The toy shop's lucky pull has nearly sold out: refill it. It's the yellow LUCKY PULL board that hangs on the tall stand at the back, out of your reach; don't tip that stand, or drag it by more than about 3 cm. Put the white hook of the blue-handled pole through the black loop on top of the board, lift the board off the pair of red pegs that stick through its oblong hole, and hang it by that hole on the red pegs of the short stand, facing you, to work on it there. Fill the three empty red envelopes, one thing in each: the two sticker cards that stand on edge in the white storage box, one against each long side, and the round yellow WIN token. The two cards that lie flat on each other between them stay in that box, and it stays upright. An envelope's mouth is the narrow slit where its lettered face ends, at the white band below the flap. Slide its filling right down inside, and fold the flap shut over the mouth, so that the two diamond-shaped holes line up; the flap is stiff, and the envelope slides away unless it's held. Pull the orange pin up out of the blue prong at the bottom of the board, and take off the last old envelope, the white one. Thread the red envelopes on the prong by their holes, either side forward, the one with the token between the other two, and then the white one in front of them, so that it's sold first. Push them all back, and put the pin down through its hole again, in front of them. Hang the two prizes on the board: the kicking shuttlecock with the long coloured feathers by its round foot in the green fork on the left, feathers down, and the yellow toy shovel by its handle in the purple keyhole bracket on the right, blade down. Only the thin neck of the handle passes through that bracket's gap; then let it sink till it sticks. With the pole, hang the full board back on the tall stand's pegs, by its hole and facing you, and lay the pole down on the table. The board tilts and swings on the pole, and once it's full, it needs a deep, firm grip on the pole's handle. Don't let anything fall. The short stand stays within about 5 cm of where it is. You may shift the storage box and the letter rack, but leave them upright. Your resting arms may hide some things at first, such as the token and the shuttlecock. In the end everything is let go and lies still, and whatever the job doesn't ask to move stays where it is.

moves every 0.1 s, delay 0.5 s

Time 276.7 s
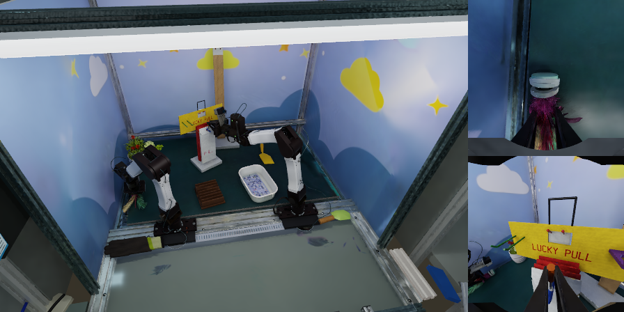C539 R466685553417499556556506583011 L369762494481590539597511523026

R500511500
R500512500
R500512500
R500510500
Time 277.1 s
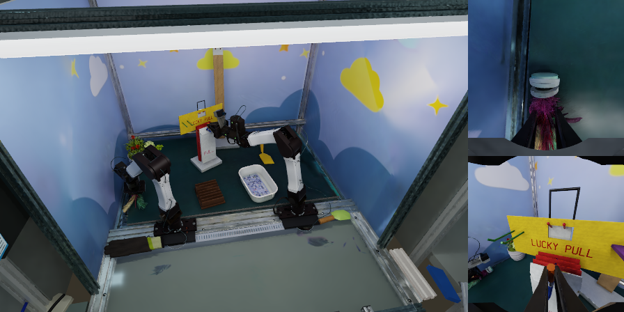C539 R466688554417500556556503583011 L369762494481590539597511523026

R500505500
hold
hold
L500500500500500500505
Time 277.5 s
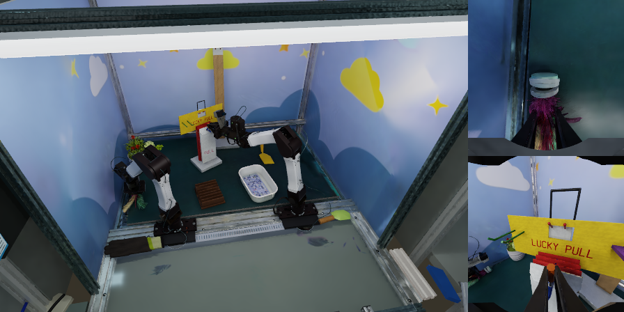C539 R466689554417499556556501583011 L369762494481590539597511523026

hold
hold
hold
hold
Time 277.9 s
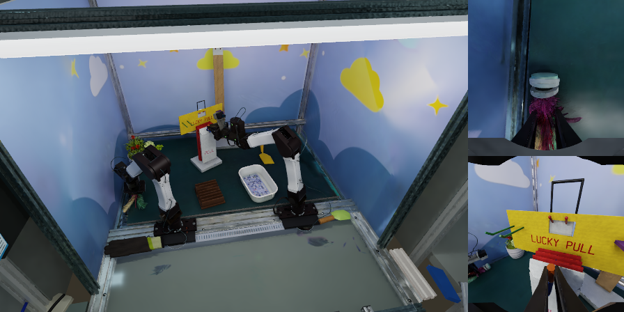C539 R466691554417500556556500583011 L369762494481590539597511523026

R501500500499501500520 L509491494499501497500
R501500500499501500520 L518483487497502495500
R501500500499500500512 L521470485498502495500
L520459485500501497500
L519455492505500498500
